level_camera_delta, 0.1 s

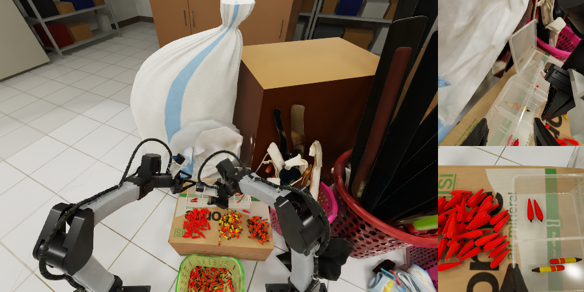R -52 756 406, -61 79 0, 2 2 100, 1. L -128 679 469, 83 46 32, 47 -25 -85, 47. Camera 800, -1 71 70, 100 2 0

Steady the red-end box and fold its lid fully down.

R500500500500500500499 L500494500503500501499
